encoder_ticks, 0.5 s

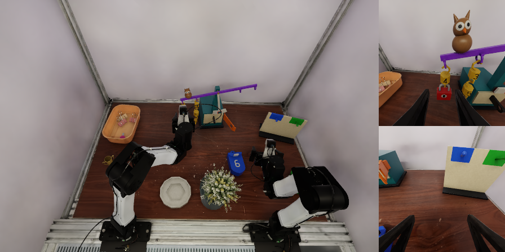R joints 3 91 10 64 11 0, 355 -321 77, 94 -16 -29, -14 -99 7, 92. L joints -37 109 59 45 -43 -2, 468 86 198, 99 9 -7, 9 -100 0, 47. Camera -147 63 894, 62 -1 -79, 0 -100 2
2080,3081,2165,2774,2174,2043,92,1624,3284,2720,2563,1563,2020,47

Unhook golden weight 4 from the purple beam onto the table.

2080,3081,2165,2774,2174,2043,92,1616,3299,2748,2538,1552,2014,46
